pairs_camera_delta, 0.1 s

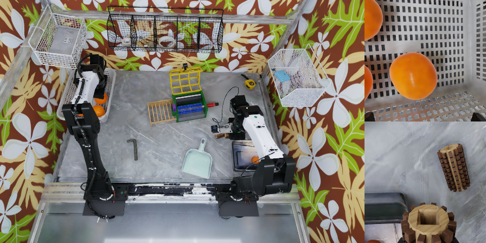R 243 64 947, 1 39 92, 1 -92 39, 35. L -450 -172 1064, -36 17 92, 7 -97 21, 85. Camera 981, 2 -49 -87

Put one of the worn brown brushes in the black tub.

R: position x=+27 y=+19 z=-18 rotation rx=+2.8 ry=+0.4 rz=-0.5 grip=-5 | L: rotation rx=+0.1 ry=+0.0 rz=+0.0 grip=+1
